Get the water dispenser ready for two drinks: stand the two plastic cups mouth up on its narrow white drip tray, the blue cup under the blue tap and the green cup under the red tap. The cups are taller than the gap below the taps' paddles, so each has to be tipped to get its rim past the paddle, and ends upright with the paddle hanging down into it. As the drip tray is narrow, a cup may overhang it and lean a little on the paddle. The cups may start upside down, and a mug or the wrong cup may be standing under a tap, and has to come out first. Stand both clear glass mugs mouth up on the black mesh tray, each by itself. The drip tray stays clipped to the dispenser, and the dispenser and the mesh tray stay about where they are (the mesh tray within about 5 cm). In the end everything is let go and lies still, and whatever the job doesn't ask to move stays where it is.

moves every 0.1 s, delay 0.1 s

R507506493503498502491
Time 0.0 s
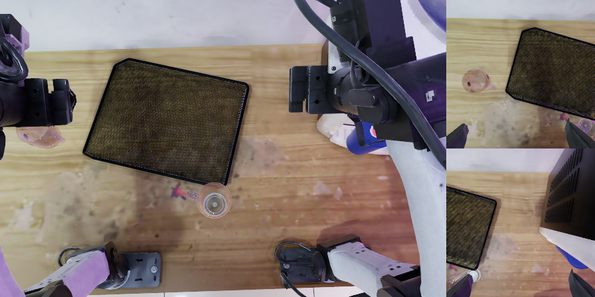C574 R544630314499588548600499503092 L429631306501588547600499499092

R514513486506496503491
R522519477510495503500 L494509501498497500500
R524518472514494503500 L488517502496494500500
R524521472515493502500 L484523503495492500500
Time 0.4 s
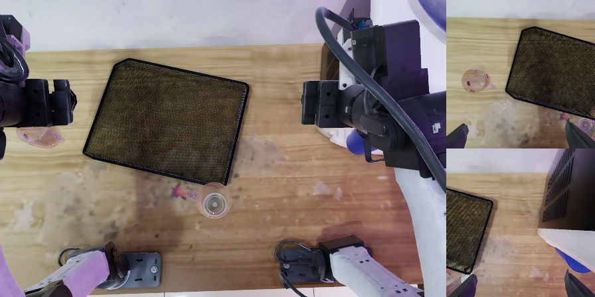C574 R549635311497584555600502503084 L428632306502589546600498500092

R523526478515495500500 L478528504495488499500
R521530484514497498500 L474532504494486499500
R519532487513498497500 L473534503494485499500
R519531488513499497500 L473535502494485499500
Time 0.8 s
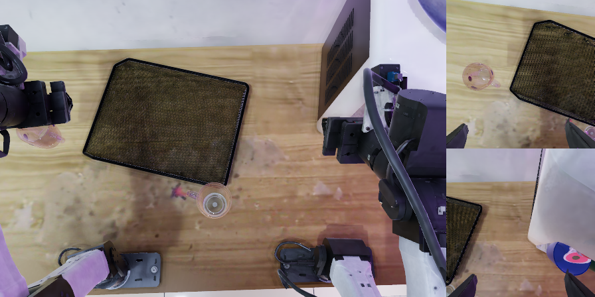C574 R559643305497572569600502502084 L422642307498591540599498510092

R520530489514500497500 L473535501494485499500
R519530490514500497500 L472536501493485499500
R518530491515499498500 L472537501493485499500
R517530492515498498500 L472537501494485499500
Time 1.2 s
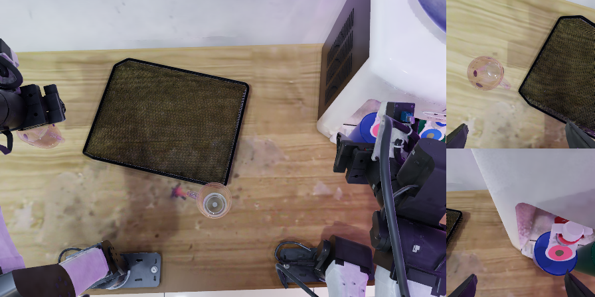C574 R569653301505559581600499494084 L414653308494594534597497524092

R514529492515497498500 L472536500494485499500
R510526493515496498500 L474535499495485499500
R506522494515495498500 L477532498495486500500
R503518495513494498500 L481526497496488500500
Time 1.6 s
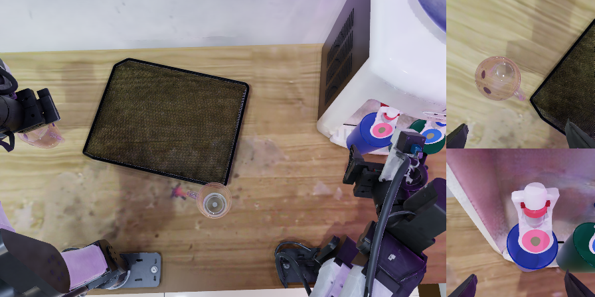C574 R578663298513546588599498487084 L407665309491596527593498538092

R500514497511494498500 L484521498497490500500
R497508499509494498500 L488514498498492500500
R496506499508494499500 L489512498498493500500
R498506498507496499500 L490511499498494500500
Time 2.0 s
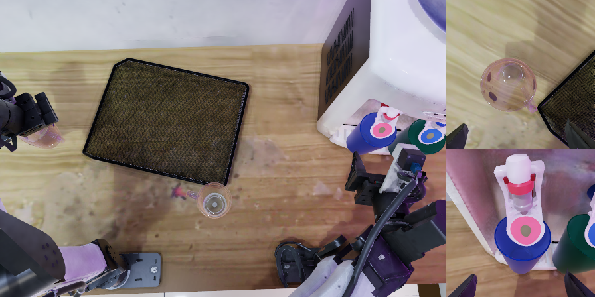C574 R581668297513536592599498487084 L403671309490597523589499545092

R498507498506497499500 L490512499498494500500
R498506498506497498500 L491512498498495500500
R498505498504497498500 L492509498499496501500
R498503499503497499500 L494506498499496501500
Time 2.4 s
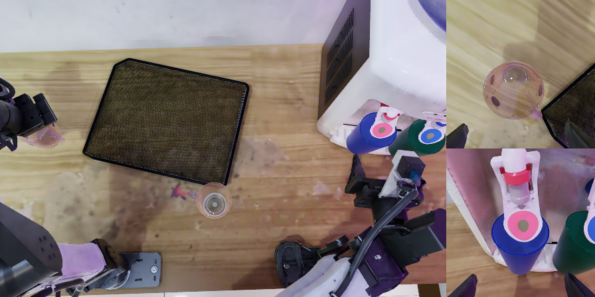C574 R582671296512532594599499487084 L401674309489597521587499548092

R497500500502497498500 L495504498499497501500
R498500500 L496500500500498500500
R499499500501499499500 L498498502501499500500
L498496503
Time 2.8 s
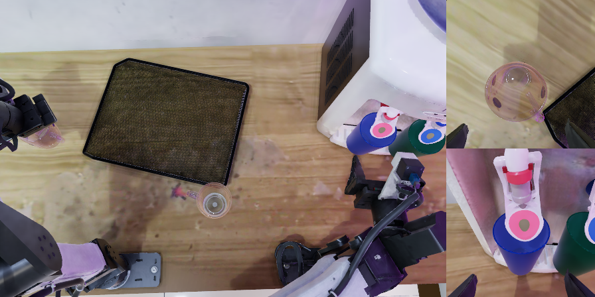C574 R581671296511530595599498489084 L401675309489597521587500549092

L498496503
L498496503
L498496503
L498496503
L498496503
L498495503
L498496503
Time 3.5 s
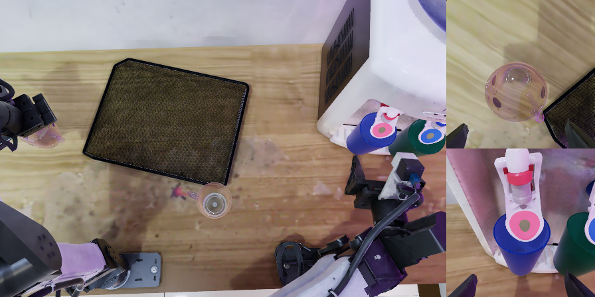C574 R581670296511530595599498489084 L401675309489597521587499550092

L498497502
L499499501
L499499501
hold
L499499501
L499499501
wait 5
R502506508498501502500 L497510502500501500500
R504511515497502503500 L495520504500502499500
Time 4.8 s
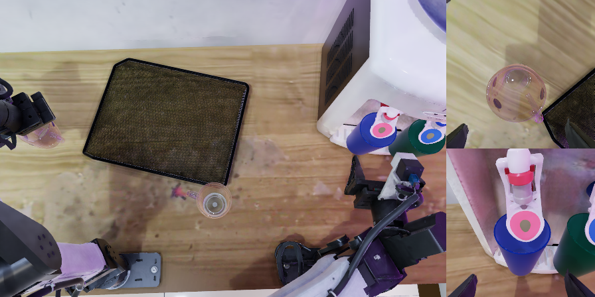C574 R581670296511529595599496489084 L400674310488597522587499550092

R504519523496503506500 L494530504
R506524525495505508500 L498536500497502498500
R506523520495507509500 L503533496496502497500
R507521516494508509500 L504528495497502497500
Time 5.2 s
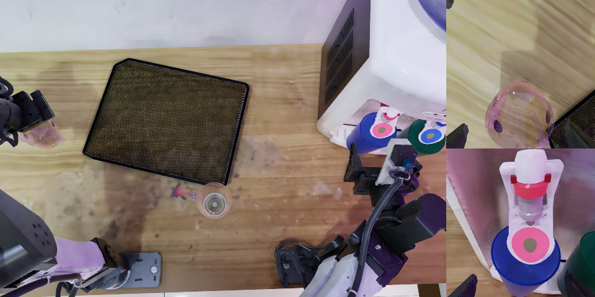C574 R581672304508527596600494493084 L397680313487596524586500550092

R507517514495507506500 L504524495498502498500
R506515513496506505500 L504524495497502498500
R504514507496505505500 L505520493497502497500
R503512506497504504500 L505519493497502497500
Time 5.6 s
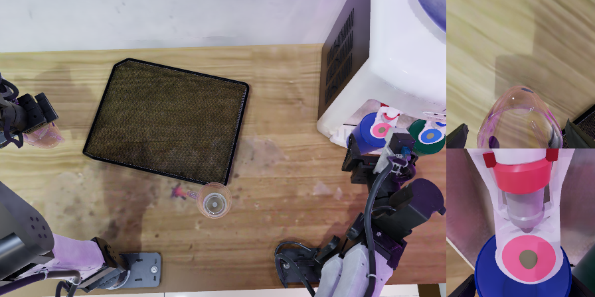C574 R582676309510529595599497490084 L396685314487596524586500550092

R503509507498503503500 L505518493497502498500
R501509508497502503500 L505520494497502498500
R500509505497502503500 L506519493497502498500
R501506503498502502500 L506515492497502498500
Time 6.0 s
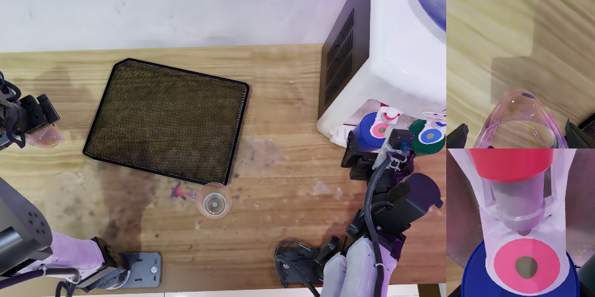C574 R583677312510530595599498490084 L396688315487596524586499550092

R501504502498502502500 L507512492497502498500
R500501501499501501500 L505508494498501499500
R500496502500500500500 L505505496
R500498502 L505505496
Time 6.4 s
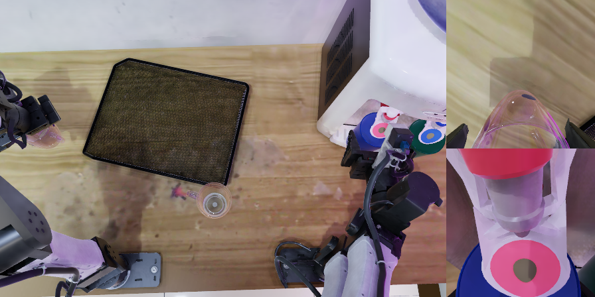C574 R583678312511530595599498489084 L396688315487596524586499550092

R501498502 L504505496
R501498502 L504505496
R501498502 L504505496
R501498502 L504505496
R500498502 L504505496
R500498503 L504505496
R500498503 L504505496
R501498502 L504505496
R501497502 L503505496
R500498503 L503505496
R500498503 L503505496
R501498502 L503504496
R501497502500501500460 L503504496498500499460
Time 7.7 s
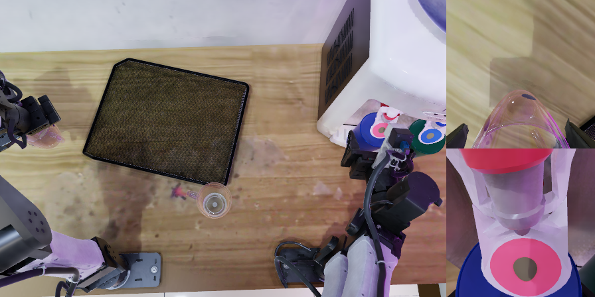C574 R583678312511530595599499489084 L396688315487596523586499550092

R500497503500500500460 L503504496498500499460
R501498502500500500460 L502504496499500500460
R501498502500501500460 L502504497499500500460
R500498502500500500460 L502504496499500499460
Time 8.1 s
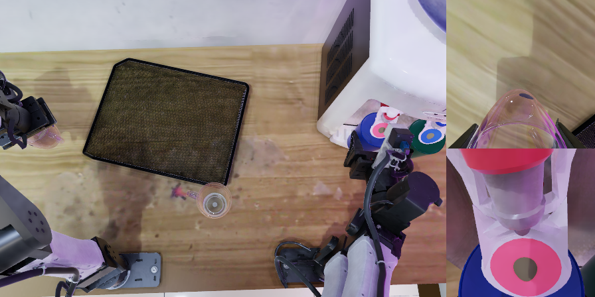C574 R583678312511530595599499489070 L396688315488596523586499550071

R502490501499501500490 L502504497
R504482499 L502504497
R503479496498501499490 L502504497
R504477495498501498490 L502504497
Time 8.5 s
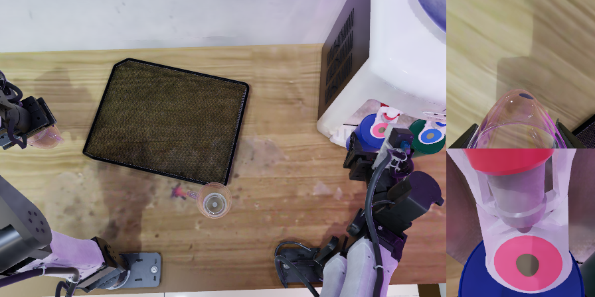C574 R583678310510534593599501489070 L396688315488596523586499550071

R505477493494501497490 L502504497
R506477492491502496490 L502504497
R506480493489501496490 L502504497
R507483494488501495490 L502504497
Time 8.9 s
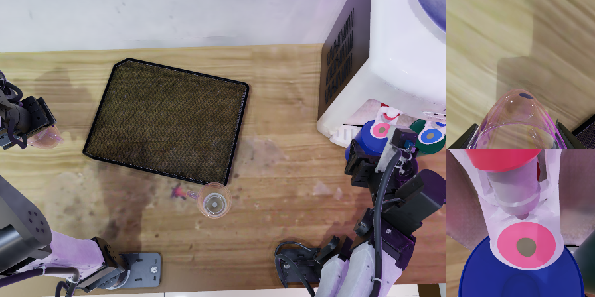C574 R582677306509546588599503488070 L396688315488596523586499550071

R507497494490501496490 L502504497
R505511494492501497490 L502504496
R503514495495500498490 L502504496
R501514496498500498490 L502504497
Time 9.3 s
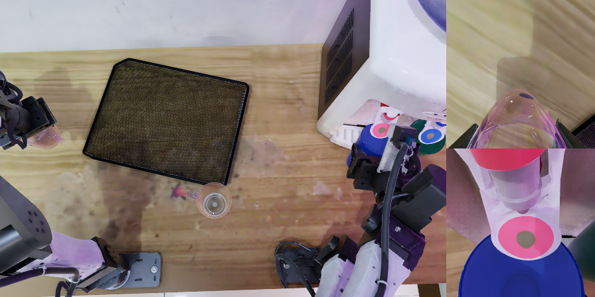C574 R582678304510554583599500488070 L396688315488596523586499550071

R499512488 L502504497
R496509481500499500490 L502504497
R495503476502498500490 L502504497
R493498476504496499490 L502504497
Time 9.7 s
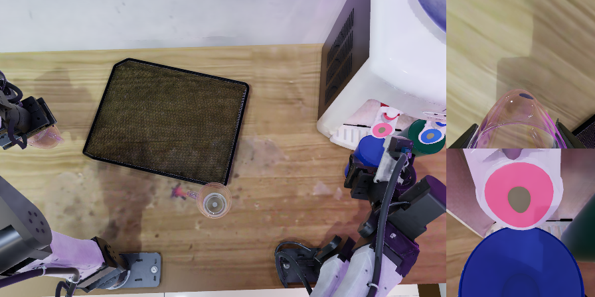C574 R582683298512557581599501485070 L396688314488596523586499550071

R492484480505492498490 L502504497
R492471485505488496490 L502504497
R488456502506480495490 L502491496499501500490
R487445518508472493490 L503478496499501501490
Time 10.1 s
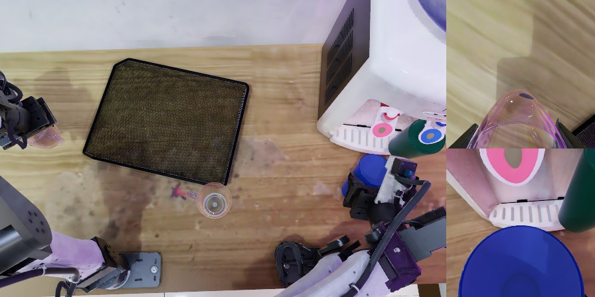C574 R580682289509559581599506485070 L396688314488596523586499550071

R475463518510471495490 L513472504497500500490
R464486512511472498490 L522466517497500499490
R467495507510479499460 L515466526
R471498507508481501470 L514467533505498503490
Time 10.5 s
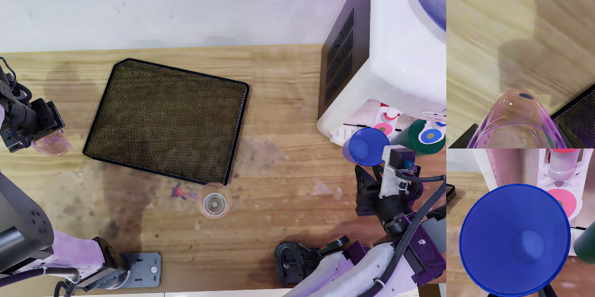C574 R574674293490553584599503510025 L404685311494599512588500548071

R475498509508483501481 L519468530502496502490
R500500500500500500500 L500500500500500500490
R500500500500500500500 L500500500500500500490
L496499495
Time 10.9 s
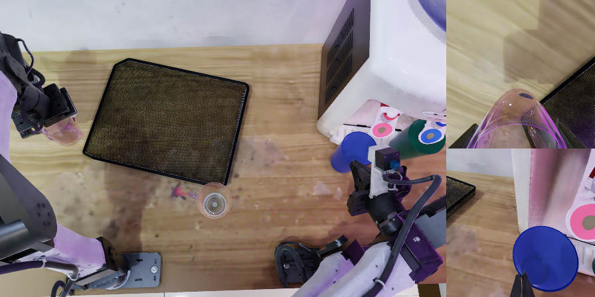C574 R569674294481548585598500521000 L410684314496600508588500548071

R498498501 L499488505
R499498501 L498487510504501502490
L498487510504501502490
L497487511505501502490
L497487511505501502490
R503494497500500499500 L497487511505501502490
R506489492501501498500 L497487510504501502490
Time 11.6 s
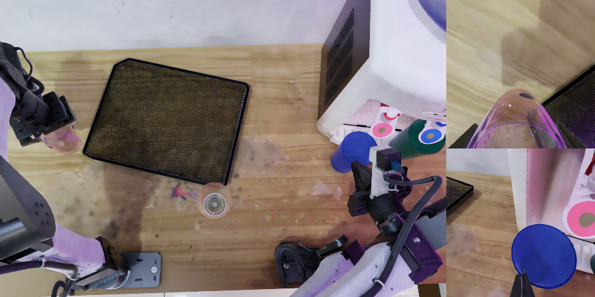C574 R569674294482549585598501521000 L409685312497600505587500548071

R510490489502499497540 L497487510504501502490
R514490490505496495540 L497487511505501502490
R516495493508493493540 L497487511505501502490
R518497497511491490540 L497487511505501502490
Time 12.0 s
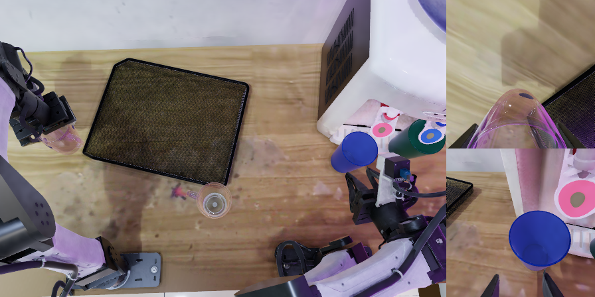C574 R572675289481551584598508517044 L409685312497600505587500548071

R519499499513490489540 L495474512507500504490
R519500500513490490523 L493461514509499507490
R518501502512491490508 L503451518511498508490
R518502504511492490500 L513443522513497510490
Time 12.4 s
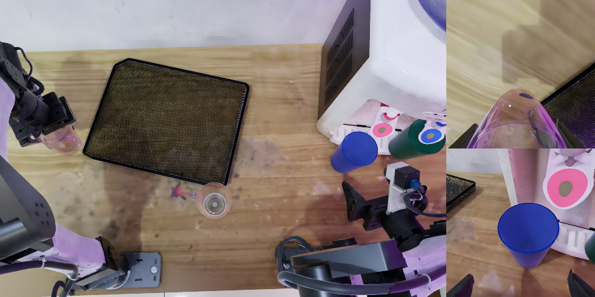C574 R576678288475544586597506525091 L410684311496600504588501548071

R516500505509494491500 L516445521514497509490
R509501508507496494500 L522457517514496508490
R501502511505498497500 L527470513513496506490
R493504512504499502500 L535478508512496505490
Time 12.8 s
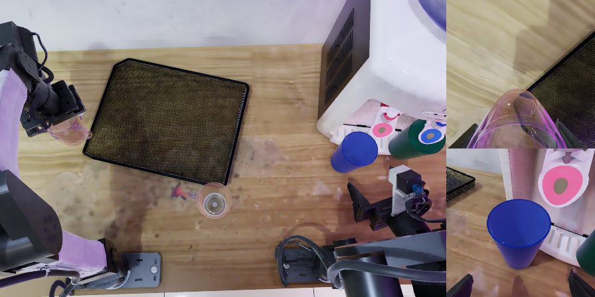C574 R580680290473540588595495531091 L418676315491599509588503548071

R489502509502500507500 L523483505509496504490
R489501510501501508500 L523486505511495504490
R491501514501501506500 L527489506514496505490
R489502515500501508500 L533490505515496504490
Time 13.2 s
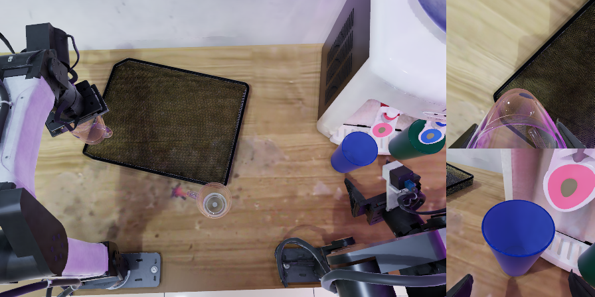C574 R579682293473539588594490533091 L429677315489599513588503548071

R488505517498503511500 L526497505514496503490
R488508518496503512500 L515504505513495503490
R487507512495504514500 L506502504510495503490
R488509510493505516500 L501500504507496503490
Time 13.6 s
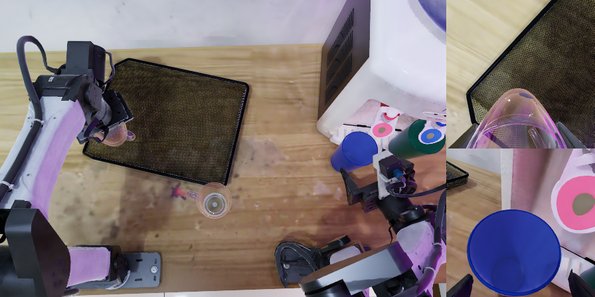C574 R578684299473537589593485534091 L438683314487597520588501548071

R490509511494504512500 L498497508507497502490
R491508509495504511500 L497496509507498502490
R492510507494504511500 L497496508506499502490
R493511506494503510500 L498495509506499502490
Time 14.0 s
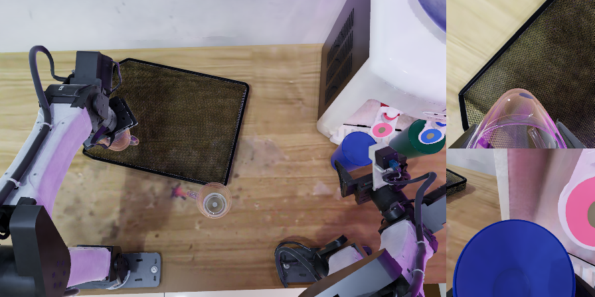C574 R576685303473536589594490533091 L439687313486597521587501550071

R494509504495502509500 L498496506504499502490
R494509500495502508500 L498496505504499502490
R495507499496502506500 L498496505503499502490
R495504499498500504500 L498496505503499502521
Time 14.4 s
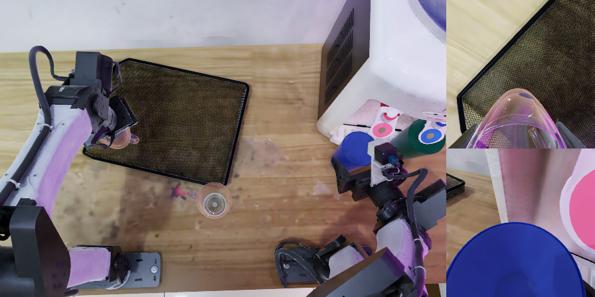C574 R575687305473537589595496531092 L439687314486596523587501550071

R494501500499498503500 L498496505503499502521
R494501500499498502500 L498493507503499502518
R494501500499498502500 L498488510505499501500
R495501500 L499485513505499501500
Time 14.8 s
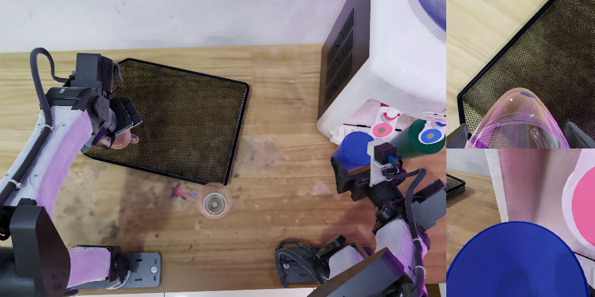C574 R574687305472537589595497531092 L439688313486597522587501550091

R495500500 L499484514505499501500
R495500500 L499484514506499501500
R496500500 L499484514506499501500
R496500500 L499483515506499501500
R496500500 L499483515506499501500
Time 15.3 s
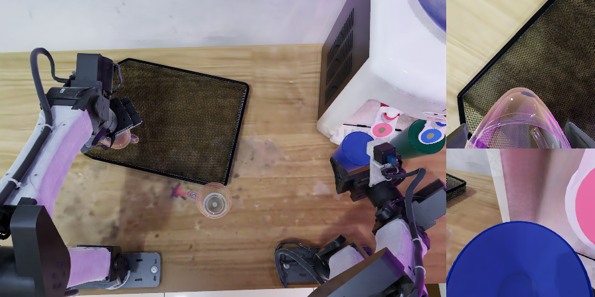C574 R574687305472537588595497531092 L439688313486597522587501550091

R497500500 L499483515506499501500
R497500500 L499483515506499501500
R496500500 L499483515506499501500
R497500500 L499487512505499501500
R497500500 L499492506503500501500
R496500500 L500496503
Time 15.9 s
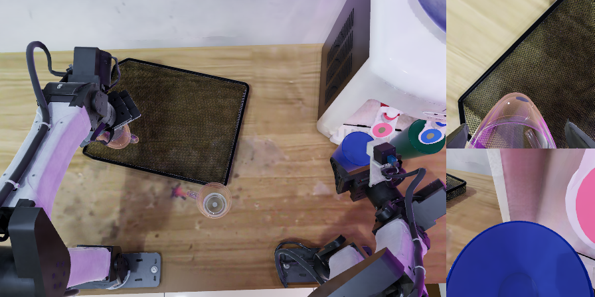C574 R574687305472537588595497531092 L438685316485596525586500550091

R497500500 L500496502
R497500500 L500496502
R497500500 L500496502
R497500500 L500496502
R497500500 L500496502
R497499501 L500496502
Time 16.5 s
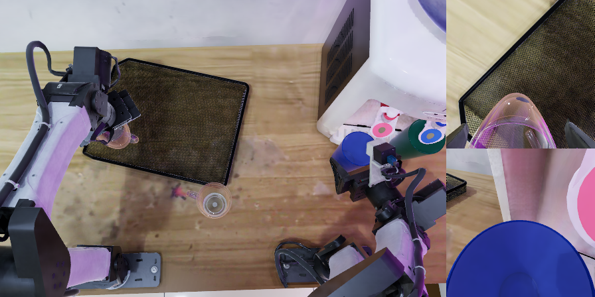C574 R574687305472538588595498531092 L438685316485596525586500551091

R498499501 L500497502
L500498501
L500498501
L500498501
L501498501
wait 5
R500499501501500500460
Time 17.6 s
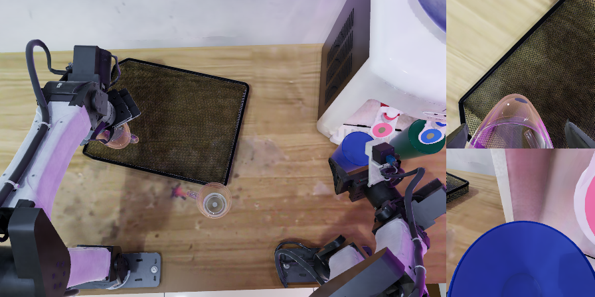C574 R573687305470537588595499532092 L438684317485595526586500550091

R501499501501500500460
R501499500500500500460
R501499500500500500460
R501499500500501500460
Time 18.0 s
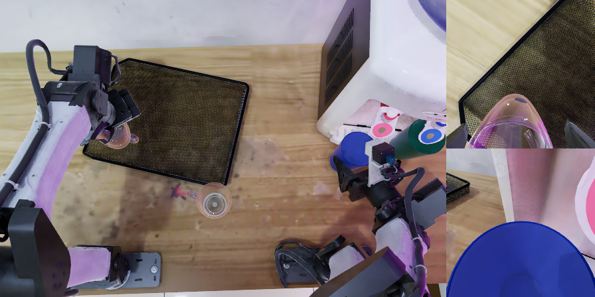C574 R573687305470537588594499533067 L438684317485595526586500550091

R502499501500501499460
R502485502501502498490 L501489497501499500500
R502471504501503496490 L502478495502499500500
R497468496503501496490 L504468495503499500500
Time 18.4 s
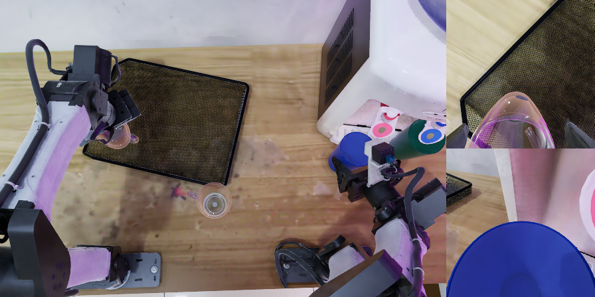C574 R572686304469537587594501533067 L439683316485596525587501550091

R493473486504500498490 L505465495504499500500
R484480488504493499490 L504472495
R478478497507486496490 L503478496
R472481504507481492490 L501489498
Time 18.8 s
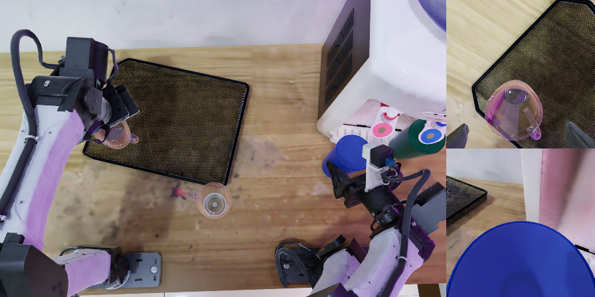C574 R566680300464538585593506536067 L440672314485595528587500550091

R466486506506479490490 L500496500
R471501503503484493490 L500501499
R482512500500490496490 L500503499499499500500
R489521498497495499490 L500504500
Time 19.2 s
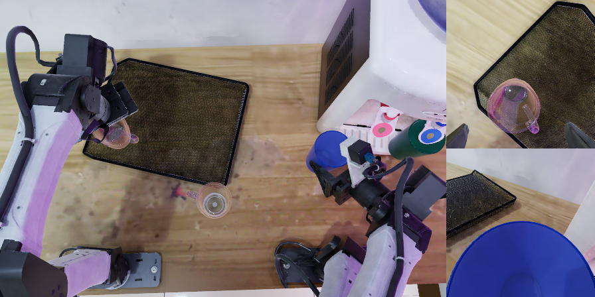C574 R555676302448536578583497556067 L440670314485595528587499550091

R490523495496497501490 L500504500498499500500
R494523495496499501490 L499504499
R497521497497501500490 L500504500
R499520497497501500490 L500505500
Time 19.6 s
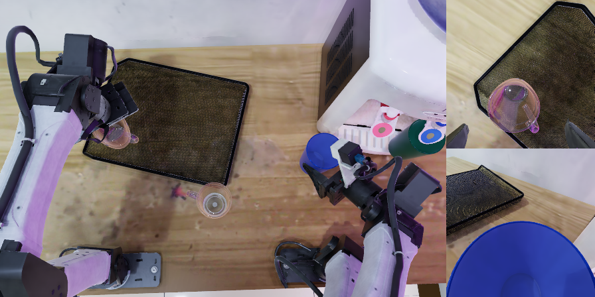C574 R552681302445536575580497560067 L441670314485595528587499550091

R499518496497501500490 L499505500
R499516496497501500490 L500505500
R500516497 L500505500
R500514497 L499505500
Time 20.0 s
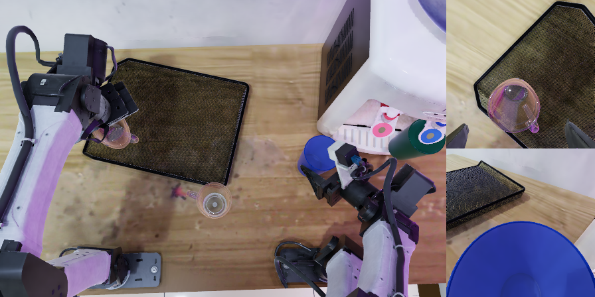C574 R552684301444537574580499560067 L441670314485595528587499550091

R499511497 L499505500
R499509496 L500505500
R499508497499501500526 L499505500
R500507497499501500526 L499505500
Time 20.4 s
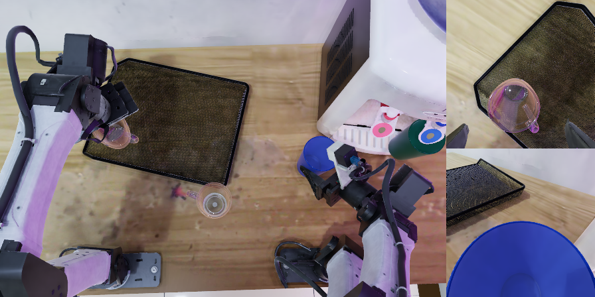C574 R552686301444538574580499560069 L441670314485595528587499550091

R499507497498501500521 L500505500
R499507496 L500505500
R499507496 L499505500
R499507497 L499505500
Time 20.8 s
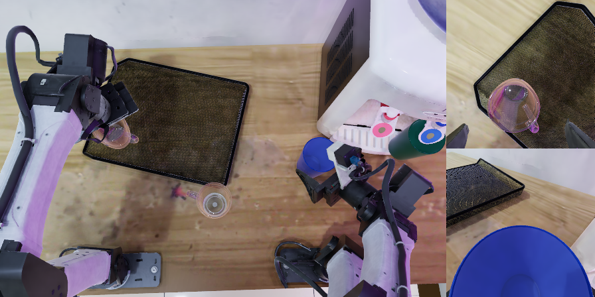C574 R552686301444537574580499560091 L441670314485595528587499550091

R498505496500500500500 L499505500
R496504496501499501500 L499505500
R496504496 L500505500
R497504496 L500505500
R497505496 L500504500
R498505496 L500503500
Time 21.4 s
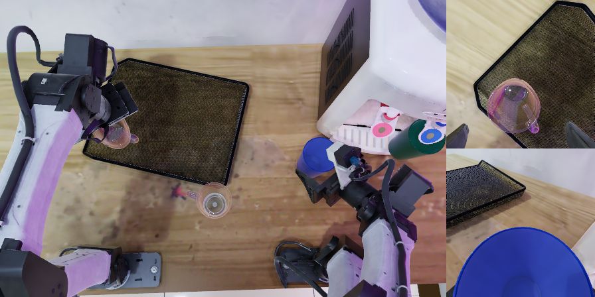C574 R551686301443536574579499561091 L441670314485595528587499550091

R498505496 L500503500
R498505496 L500503500
R498505496 L499504500
R498505496 L499504500
R498505496 L499503500
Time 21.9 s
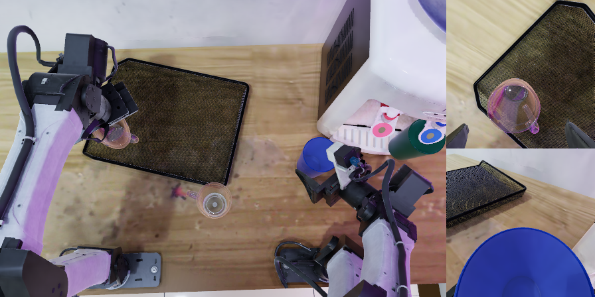C574 R551686301443536574579498561091 L441670314484595528586500550091

R498506496 L500502500
R498505496 L500502499
R499504497 L499502500
R500503498 L499502500
